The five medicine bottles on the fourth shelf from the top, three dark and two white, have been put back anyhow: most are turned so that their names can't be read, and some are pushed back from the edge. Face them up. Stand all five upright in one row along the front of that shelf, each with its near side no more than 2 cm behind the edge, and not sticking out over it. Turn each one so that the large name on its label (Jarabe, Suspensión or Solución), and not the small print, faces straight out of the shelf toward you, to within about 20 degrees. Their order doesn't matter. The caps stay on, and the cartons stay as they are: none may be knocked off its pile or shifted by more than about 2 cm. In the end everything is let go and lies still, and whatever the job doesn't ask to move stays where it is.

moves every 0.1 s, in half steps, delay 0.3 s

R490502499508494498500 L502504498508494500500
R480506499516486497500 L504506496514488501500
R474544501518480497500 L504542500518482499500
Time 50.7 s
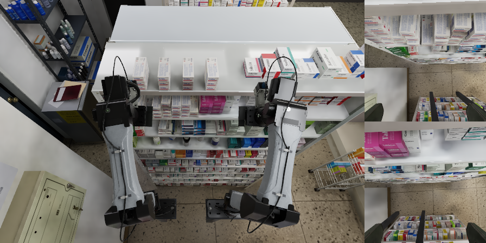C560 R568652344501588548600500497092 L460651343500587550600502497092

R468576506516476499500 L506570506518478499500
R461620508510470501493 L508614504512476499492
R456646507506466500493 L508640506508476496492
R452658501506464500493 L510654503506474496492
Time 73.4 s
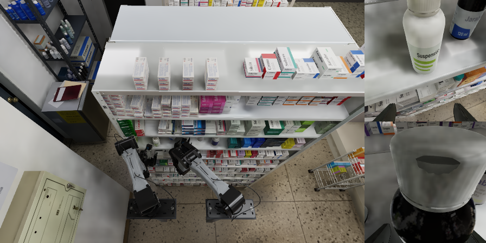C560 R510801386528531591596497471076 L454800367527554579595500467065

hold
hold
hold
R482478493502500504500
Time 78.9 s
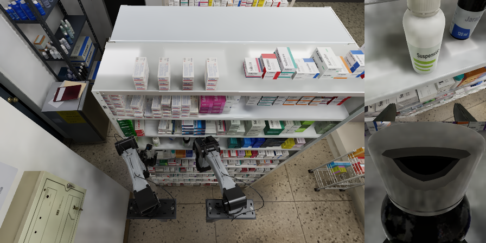C560 R535801395506533594600500494047 L454800367528554579594500467065

R427490438508384506500
R431484442513388511500
R448486457513412511500
R468490466512436509500
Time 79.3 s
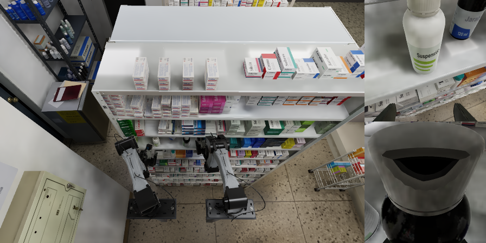C560 R532801389464538585592501538047 L454800367528554579594500467065

R483494477508462504500
R493498488506480502500
R494496494506488502500
R494494496504492502500
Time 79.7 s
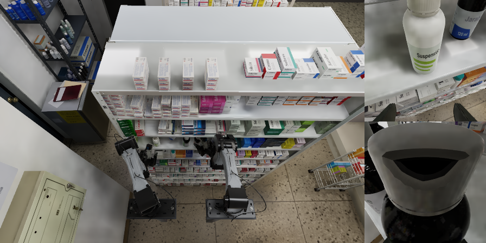C560 R528800386435533568573502568047 L454800367528554579594500467065

R496490498502492502524
R498486502504494502524
R508478496504494500514
R521470491504494498500
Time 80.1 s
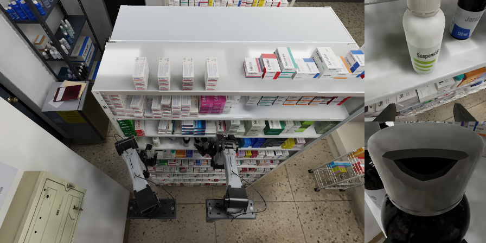C560 R528800386432531566570501571056 L454800367528554579594500467065

R540466468504492496500
R553458455510490495500
R575468452501512484494
R589484451488532473494
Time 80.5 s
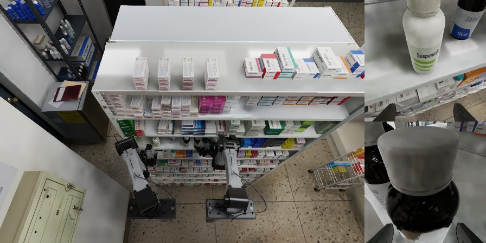C560 R530800384432532566570500571070 L454800367528554579594500467065

R578484468476562473500
R573478492472586472500
R556482497465598480500
R541490490459604486500
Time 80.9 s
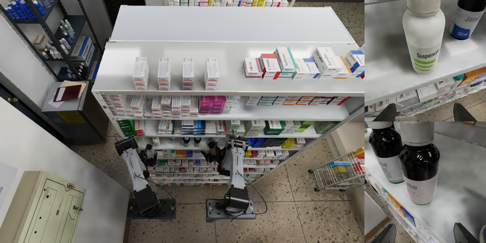C560 R542799373442540571577498564065 L454800367528554579594500467065

R534478496478610497500
R534464504498616502500
R534468496520616503500
R535476484532614502500
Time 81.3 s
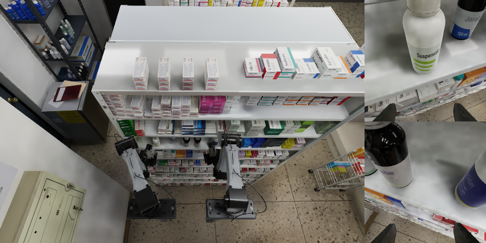C560 R547798369479560577596496529065 L454800367528554579594500467065

R533480480540610496500
R536490464541606490500
R523480475541598488500
R508466494545590489500
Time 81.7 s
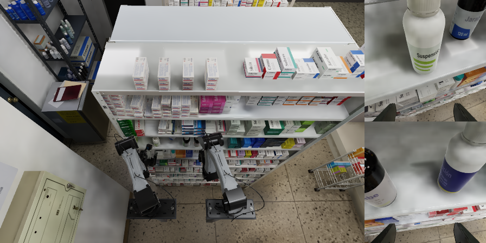C560 R545796369518555581598496481065 L454800367528554579594500467065

R500474500543564492500
R492480506542538498500
R492490500528520500500
R499506482510508499500
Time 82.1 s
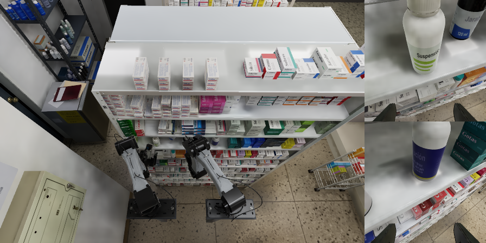C560 R545800366556545570581489443065 L454800367528554579594500467065

R509508480502504498500
R515508491498502500500
R512504493
R508506492
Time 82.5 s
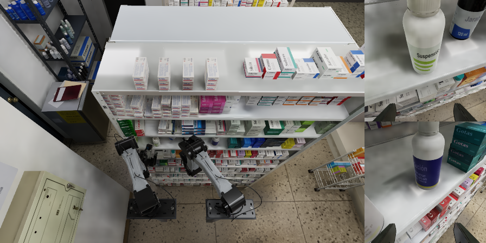C560 R543799369562536569575499434065 L454800367528554579594500467065

R509506490
R509506490
R509504490
R509504490
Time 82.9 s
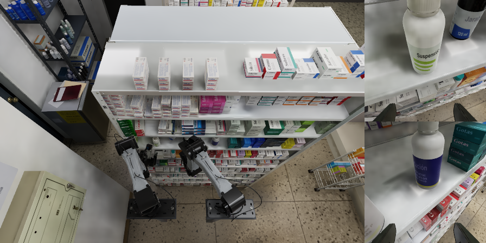C560 R543799369562537570575500434065 L454800367528554579594500467065

R509504490
R509504490
R506504492
R504502494
R502502496
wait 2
R512500509498500500510
R523500521496498500510
R534500542496496500496
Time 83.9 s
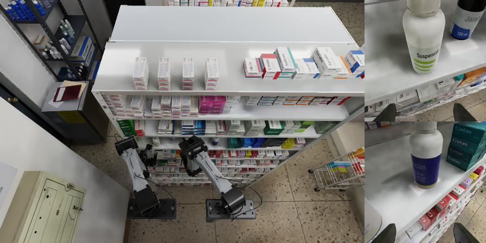C560 R543799369562537569575500434065 L454800367528554579594500467065

R537502556494490498492
R541506562492490496500
R542506571492488496500
R538502574494490496500
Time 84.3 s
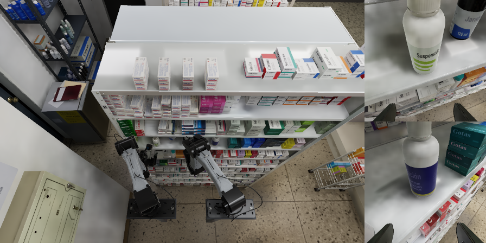C560 R549799372562537569574501432068 L454800367528554579594500467065

R536500572496490496500
R531500558498494498500
R528502544500496500500
R512500529
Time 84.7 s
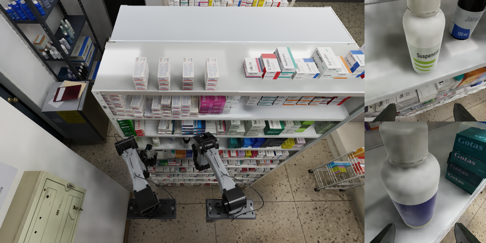C560 R558800381563538568574499432066 L454800367528554579594500467065

R503500518
R495498514
R493498514
R493496514
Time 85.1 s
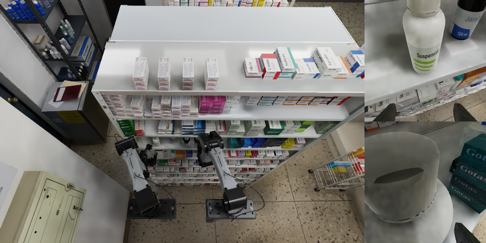C560 R563800386563538568574499432066 L454800367528554579594500467065

R495496514
R495496512502498500474
R498498508502500500474
R486496503500480500488
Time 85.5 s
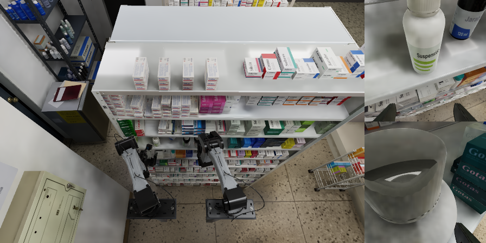C560 R563801387562538568574498433066 L454800367528554579594500467065

R472494502500458502494
R454494499494428502494
R440498499490406499494
R436490506486396497504
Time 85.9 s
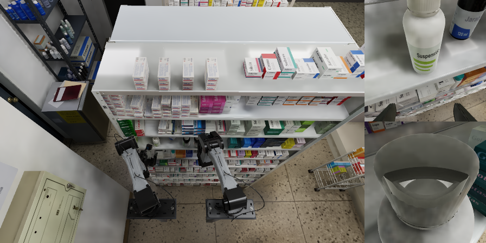C560 R562800388558537573578501437047 L454800367528554579594500467065

R431478514484390499500
R429474510490388499500
R427462512500386502500
R424474500512384503500
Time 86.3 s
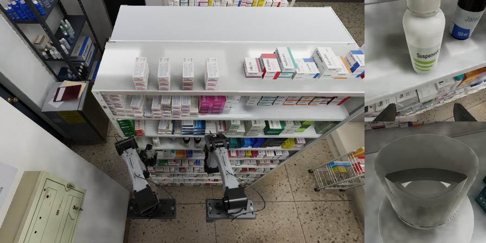C560 R558800387526541587596501471047 L454800367528554579594500467065

R423484486522384507500
R430472494526388507500
R442458503528394506500
R458460504522418503500
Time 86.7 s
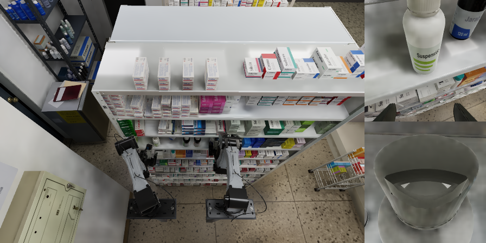C560 R555800386483545587598501518047 L454800367528554579594500467065

R474460507518440503500
R480482497510464503500
R485500489506482502500
R486496493504490502500
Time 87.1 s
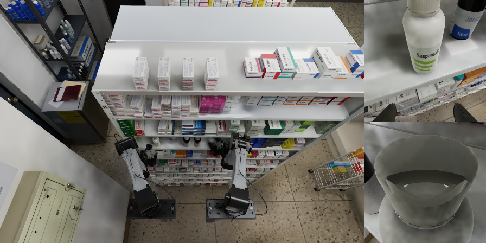C560 R553800386447539575582502557047 L454800367528554579594500467065

R488494497504492504500
R490496497502494504518
R490498497500496502518
R492498496500496502511
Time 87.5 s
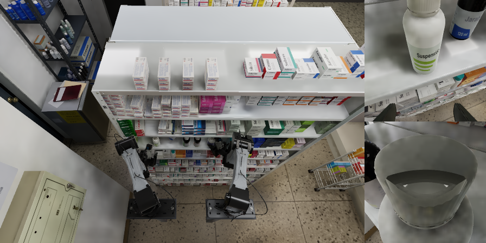C560 R552800386441538572577500563047 L454800367528554579594500467065

R492498496
R492498496
R492498496
R492498496
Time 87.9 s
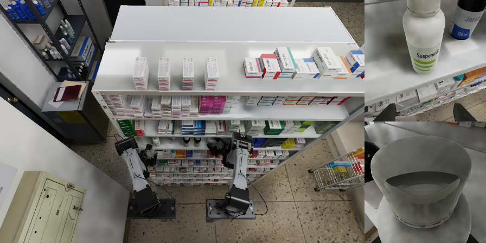C560 R551800386441537571577500564063 L454800367528554579594500467064

R492498496
R492498496
R494498498
R496500498
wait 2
R520482497504500500500 L512502505496490502500
